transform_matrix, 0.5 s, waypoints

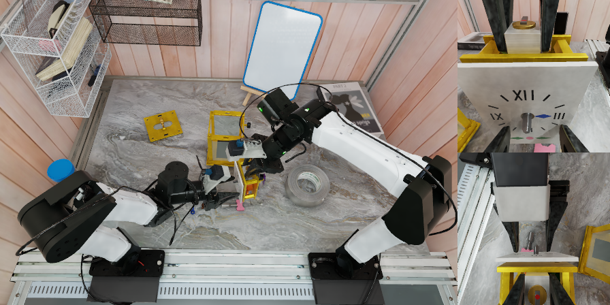R 205 -21 201, -13 56 -82, 97 24 1, 20. L 190 14 126, 25 -94 -23, -97 -26 -2, 47. Camera -151 41 839, 54 -2 -84, 1 -100 2
right matrix: -0.207 0.970 -0.131 0.205 0.794 0.244 0.556 -0.021 0.571 0.011 -0.821 0.201; gripper: 0.020
left matrix: 0.042 -0.966 0.255 0.190 -0.229 -0.257 -0.939 0.014 0.972 -0.019 -0.232 0.126; gripper: 0.047

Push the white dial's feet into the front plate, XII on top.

right matrix: -0.339 0.941 0.024 0.212 0.749 0.254 0.612 -0.069 0.569 0.225 -0.791 0.211; gripper: 0.000
left matrix: 0.122 -0.957 0.262 0.180 -0.251 -0.286 -0.925 0.052 0.960 0.047 -0.275 0.122; gripper: 0.037
